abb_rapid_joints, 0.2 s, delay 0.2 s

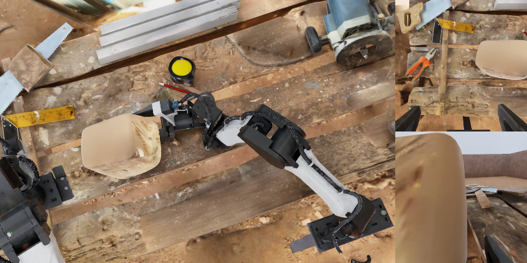R joints 35 153 86 74 -46 7, 422 130 63, 16 98 9, 99 -16 -2, 56. L joints 14 77 99 -83 7 11, 280 358 312, 49 0 -87, 1 -100 1, 94. Camera -12 115 1299, 28 -10 -95, -33 -94 0
T_ROB_R: MoveAbsJ [34.8,152.7,86.2,74.0,-45.6,6.7], vmax, fine, tool0;
T_ROB_R: g_MoveTo 55.6;
T_ROB_L: MoveAbsJ [13.8,77.5,99.3,-83.3,6.6,11.1], vmax, fine, tool0;
T_ROB_L: g_MoveTo 94.0;

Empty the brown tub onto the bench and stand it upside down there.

T_ROB_R: MoveAbsJ [32.0,140.3,77.3,45.4,-48.6,-11.8], vmax, fine, tool0;
T_ROB_R: g_MoveTo 56.4;
